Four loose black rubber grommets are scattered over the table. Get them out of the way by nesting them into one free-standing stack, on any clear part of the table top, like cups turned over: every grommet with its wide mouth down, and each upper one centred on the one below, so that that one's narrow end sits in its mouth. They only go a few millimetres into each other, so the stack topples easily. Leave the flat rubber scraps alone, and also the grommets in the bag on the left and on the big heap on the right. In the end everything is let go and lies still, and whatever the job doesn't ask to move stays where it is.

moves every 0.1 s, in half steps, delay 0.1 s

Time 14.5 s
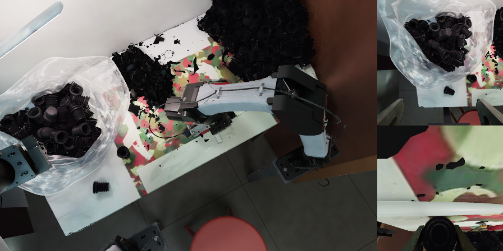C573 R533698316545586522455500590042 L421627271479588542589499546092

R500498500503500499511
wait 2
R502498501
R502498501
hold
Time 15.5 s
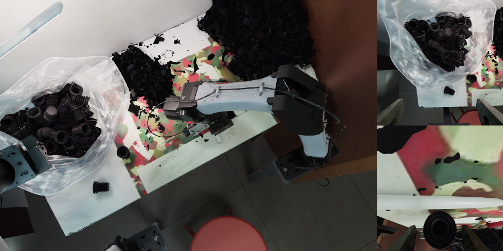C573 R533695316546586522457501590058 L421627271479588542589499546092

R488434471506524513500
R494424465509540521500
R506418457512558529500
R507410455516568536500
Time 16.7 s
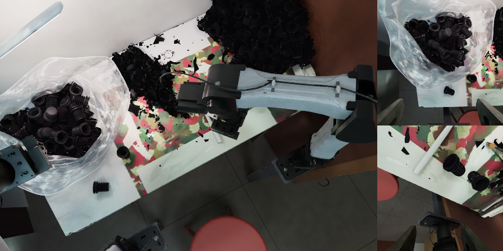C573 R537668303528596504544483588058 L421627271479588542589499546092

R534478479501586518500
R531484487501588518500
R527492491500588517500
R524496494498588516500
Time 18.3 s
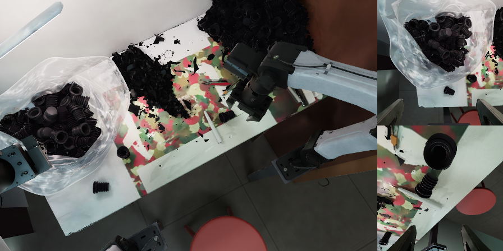C573 R543677314482597486581507442058 L421627271479588542589499546092

R506540517480556507500
R506540513481548505500
R508538507480538501500
R509536506483532500500
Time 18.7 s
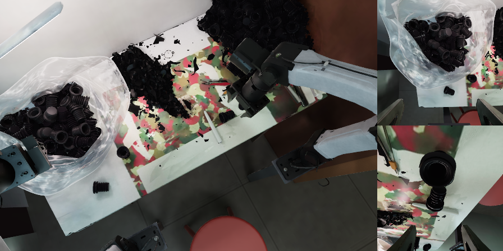C573 R542681319473595487563507423058 L421627271479588542589499546092

R509532504485528500500
R510530502487524501500
R511526500489518500500
R510524497489516500500
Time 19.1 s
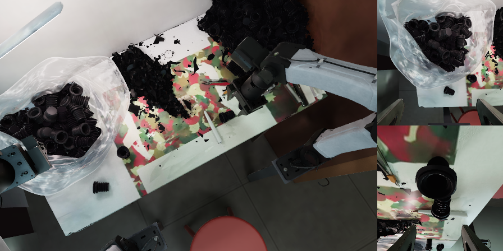C573 R541685321469594486550503413058 L421627271479588542589499546092

R511520494492510499500
R512518492492506499500
R513516490494504498500
R512514492
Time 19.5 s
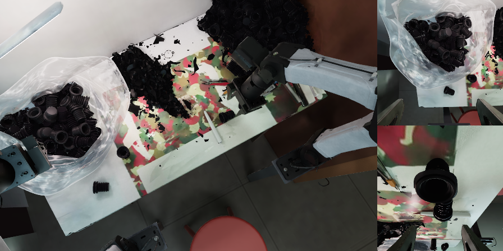C573 R541686322468594485546502411058 L421627271479588542589499546092

R512514492
R512514492
R509510493
R506504496
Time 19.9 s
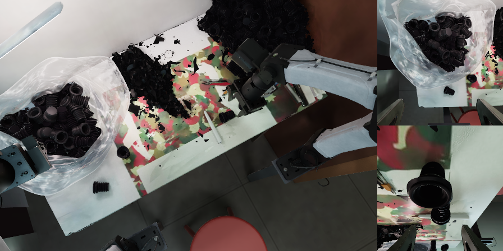C573 R542687321469594484545500411058 L421627271479588542589499546092

hold
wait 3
R496502499503498497500
R493506497505496493500
R485518494509492488500
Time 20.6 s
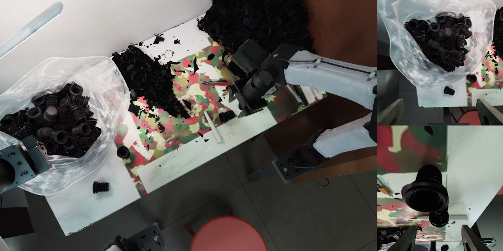C573 R543688321469594484544499410058 L421627271479588542589499546092

R480528492511490483500
R483536493510492480500
R489534500511496483500
R491526507510498487500
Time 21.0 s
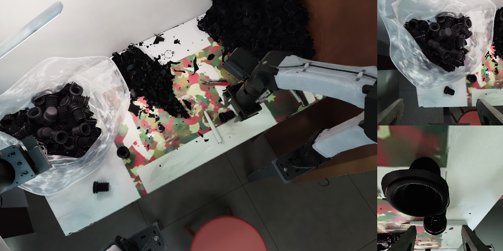C573 R540692318475596485549499413058 L421627271479588542589499546092

R496524505508500490500
R499524504506500491500
R499524502505498493500
R503526497504498491500
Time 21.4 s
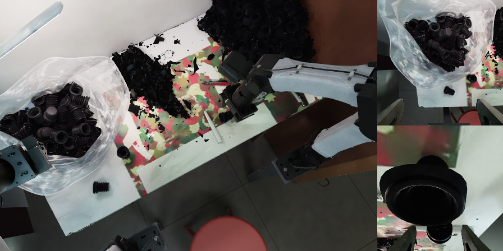C573 R538694319476596487549501413058 L421627271479588542589499546092

R503526497502498490500
R503526497501498492500
R503522499503498493500
R505516498503498493500
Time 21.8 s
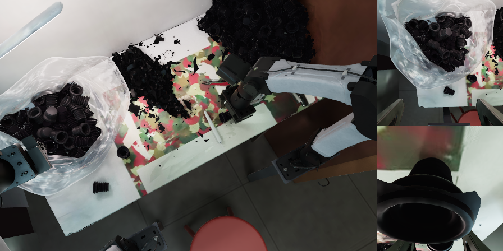C573 R538697319477597488549500413058 L421627271479588542589499546092

R505512498503498493500
R503512497503498493483
R503512497502498494483
R505512498502498494492
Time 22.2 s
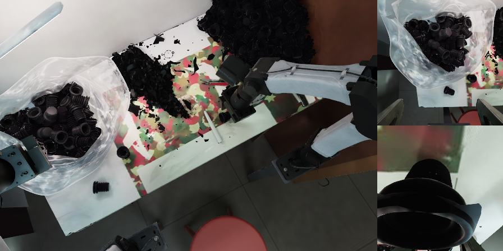C573 R538697319478597488549500413045 L421627271479588542589499546092

R504508500502498494500
R502504501
hold
R499500502500500500483
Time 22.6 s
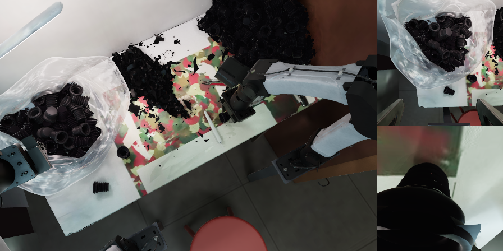C573 R538699318480597488549500413041 L421627271479588542589499546092

R499498502500500500483
R499498502500500500492
R498498499500500500495
R497498501500500500495
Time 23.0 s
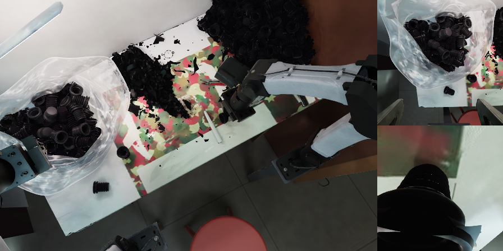C573 R538699318480597489549500413029 L421627271479588542589499546092

R499498502500500500495
R497498501500500500505
hold
hold
R497498503
R497498501
R497498501
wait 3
R497486501
R497474501
R492460499509494499500
R484448496517490500500
R475436492533482498500
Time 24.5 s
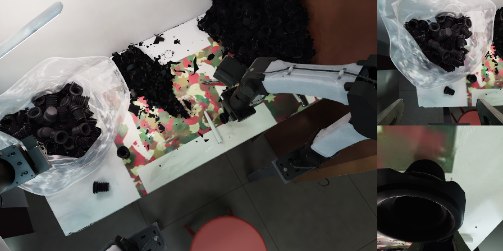C573 R538697317484598488551498414029 L421627271479588542589499546092

R469424492545476496500
R462424491556470494500
R462428493564470491500
R465436495568468491500
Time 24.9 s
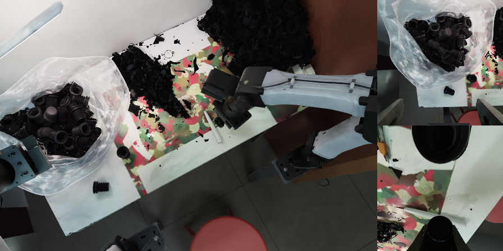C573 R532688312490599505566511426029 L421627271479588542589499546092

R466440499571468490500
R467448502573468490500
R466456504574468489500
R466468504573468484500
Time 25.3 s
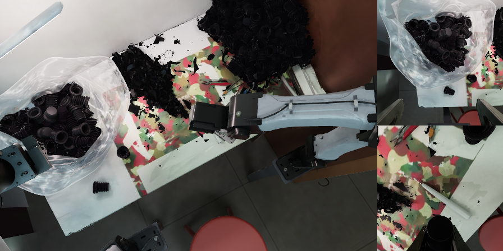C573 R526681308490595531580526447029 L421627271479588542589499546092

R466472504573466484500
R462478502575464485500
R461480500575462485500
R456484497575462485500
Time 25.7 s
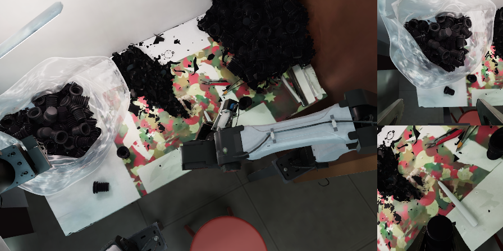C573 R520679304489580559592531475029 L421627271479588542589499546092

R457488495575460485500
R458494496575460485500
R465502495577460481500
R481514499573464473500
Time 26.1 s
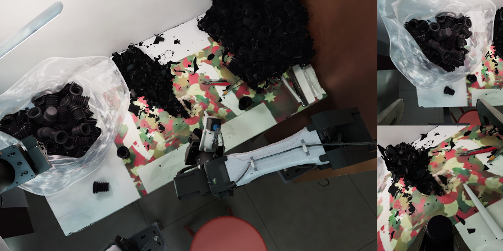C573 R510680299476558578595532506029 L421627271479588542589499546092

R491520501570468470500
R497518503562474469500
R505518504558478467500
R509518506549484468500
